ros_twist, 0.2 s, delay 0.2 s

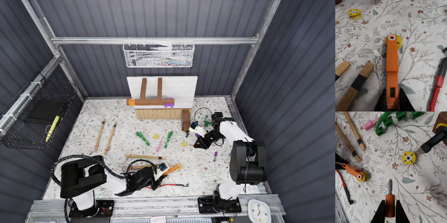R 279 -222 96, 3 56 -83, 74 -57 -36, 13. L 151 -40 14, 40 -71 -58, -88 -48 -1, 15. Camera -131 -53 891, 64 -2 -77, -2 -100 0

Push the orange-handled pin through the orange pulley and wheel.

right_twist: {linear: {x: -0.078, y: 0.058, z: 0.039}, angular: {x: -0.35, y: 0.77, z: -0.70}}
right_gripper: {position: 0.000}
left_twist: {linear: {x: 0.000, y: 0.000, z: 0.000}, angular: {x: 0.00, y: 0.00, z: 0.00}}
left_gripper: {position: 0.001}
